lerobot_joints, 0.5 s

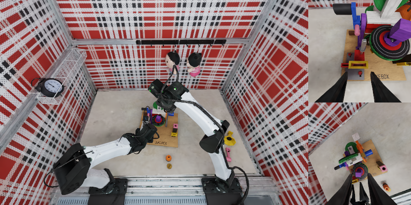R joints 48 123 143 -91 25 79, 355 -18 276, 50 -7 -86, -51 -83 -23, 36. L joints -50 77 41 -15 -28 -33, 276 99 121, 71 -12 -70, -14 -99 4, 54. Camera -126 56 880, 64 0 -77, -1 -100 0
{"right_j1.pos": 47.8, "right_j2.pos": 123.3, "right_j3.pos": 142.7, "right_j4.pos": -90.7, "right_j5.pos": 25.1, "right_j6.pos": 79.0, "right_grip.pos": 39, "left_j1.pos": -49.6, "left_j2.pos": 77.2, "left_j3.pos": 41.0, "left_j4.pos": -15.0, "left_j5.pos": -27.7, "left_j6.pos": -32.7, "left_grip.pos": 57}

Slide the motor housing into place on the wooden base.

{"right_j1.pos": 47.8, "right_j2.pos": 123.3, "right_j3.pos": 142.7, "right_j4.pos": -90.7, "right_j5.pos": 25.1, "right_j6.pos": 79.0, "right_grip.pos": 39, "left_j1.pos": -52.9, "left_j2.pos": 75.7, "left_j3.pos": 40.0, "left_j4.pos": -18.3, "left_j5.pos": -32.5, "left_j6.pos": -34.6, "left_grip.pos": 57}
